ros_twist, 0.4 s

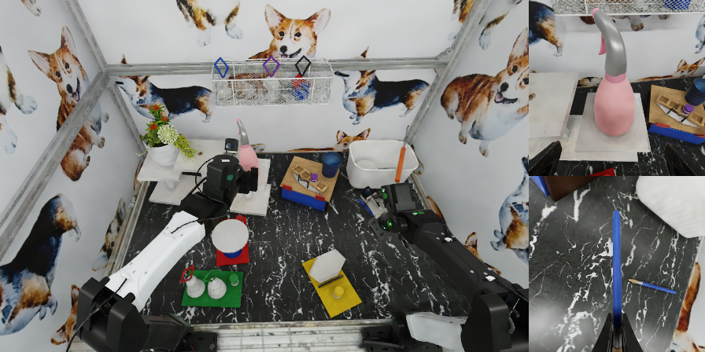R 311 -302 132, 53 -12 -84, 38 -85 36, 7. L 401 136 303, 91 -16 -39, -18 -98 0, 91. Camera -129 67 884, 65 -1 -76, -3 -100 -1

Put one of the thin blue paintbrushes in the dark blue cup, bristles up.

right_twist: {linear: {x: 0.123, y: 0.014, z: 0.111}, angular: {x: -0.51, y: 0.07, z: 0.46}}
right_gripper: {position: 0.000}
left_twist: {linear: {x: 0.000, y: 0.000, z: 0.000}, angular: {x: 0.00, y: 0.00, z: 0.00}}
left_gripper: {position: 0.091}
